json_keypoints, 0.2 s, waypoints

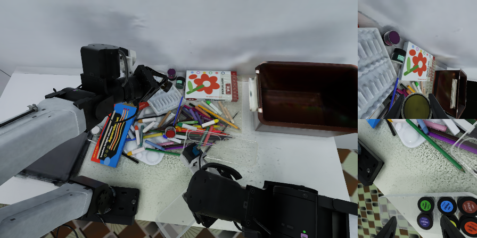R 45 -15 102, 9 47 -88, 60 -73 -33, 59. L 330 98 132, 59 -57 -58, 18 -61 77, 33. Camera 50 2 557, 36 8 -93, 8 -100 -5
{"right": {"points": [34.8, -71.8, 207.8, 21.8, 13.2, 115.3, 68.9, -44.1, 89.4]}, "left": {"points": [259.9, 166.3, 201.4, 335.1, 82.4, 152.3, 325.8, 114.4, 111.6]}}

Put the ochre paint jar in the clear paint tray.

{"right": {"points": [59.8, -84.5, 228.1, 66.8, 30.1, 175.2, 107.0, -21.2, 129.3]}, "left": {"points": [226.3, 153.2, 217.6, 281.8, 53.4, 174.1, 262.7, 69.9, 136.0]}}
